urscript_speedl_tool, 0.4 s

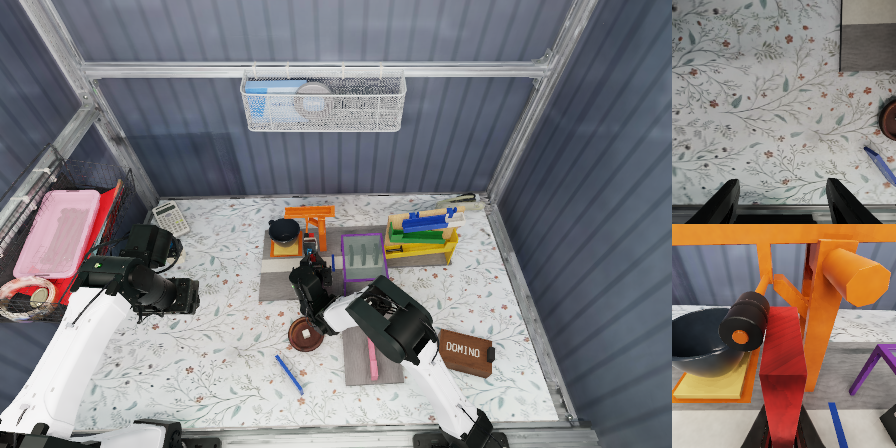R -71 853 579, -3 23 97, 100 -1 3, 13. L -335 707 361, -1 96 29, 100 1 1, 60. Camera 925, -1 78 63, 100 1 0

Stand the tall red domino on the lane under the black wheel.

speedl(in_tool([-0.011, -0.012, 0.004, 0.00, 0.01, 0.01]), a=5) # right
rq_move(255) # right
speedl(in_tool([0.000, 0.000, 0.000, 0.00, 0.00, 0.00]), a=5) # left
rq_move(82) # left
